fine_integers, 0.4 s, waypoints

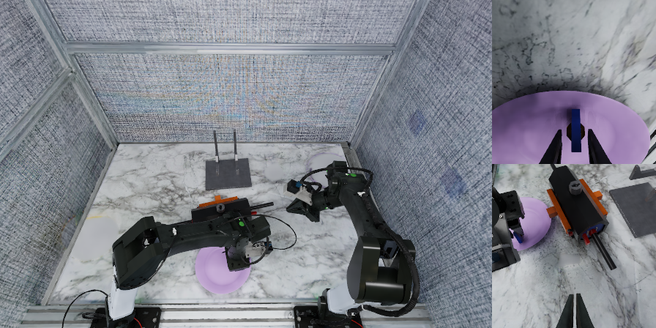R 287 -204 171, 14 74 -66, 98 -19 0, 5. L 162 -28 37, -2 1 -100, -98 -20 2, 24. Camera -126 -51 887, 65 -1 -76, -1 -100 1
28745,-20424,17062,-19009,-15685,-8609,458,16173,-2822,3702,24247,-19841,-373,2405

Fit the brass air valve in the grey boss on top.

28739,-20399,17041,-18928,-15681,-8564,420,16165,-2857,3749,24342,-19765,-390,0
